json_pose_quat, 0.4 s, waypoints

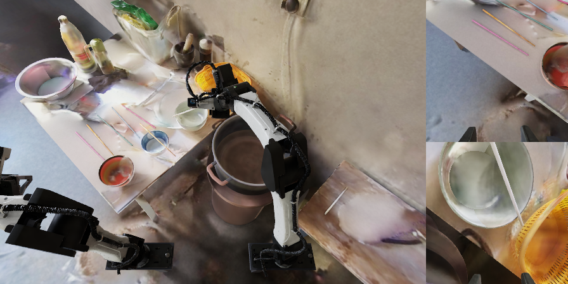R 494 -1 166, 47 31 -83, 86 3 50, 31. L 165 522 252, 70 -5 -71, -8 -100 -1, 34. Camera -90 10 877, 52 -1 -86, 0 -100 2
{"right": {"position": [0.494, -0.001, 0.166], "rotation": [0.076, 0.635, 0.714, 0.283], "gripper": 0.031}, "left": {"position": [0.165, 0.522, 0.252], "rotation": [0.009, 0.925, -0.040, 0.378], "gripper": 0.034}}

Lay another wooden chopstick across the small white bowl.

{"right": {"position": [0.441, -0.097, 0.180], "rotation": [0.051, 0.804, 0.526, 0.274], "gripper": 0.032}, "left": {"rotation": [0.010, 0.925, -0.040, 0.378]}}
